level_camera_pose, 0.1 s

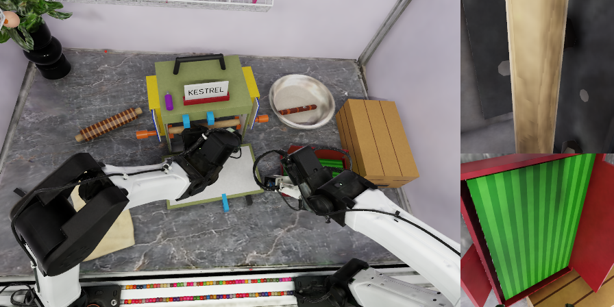R 275 644 248, 33 81 48, 3 -52 85, 36. L -43 655 394, -23 43 88, 8 90 -42, 34. Camera 734, 8 89 45, 100 -9 0
R569661312533581548503448585036 L489664348477543588508590458034

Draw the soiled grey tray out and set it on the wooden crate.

R569661312533581548504448585036 L490664350480543588509590458034
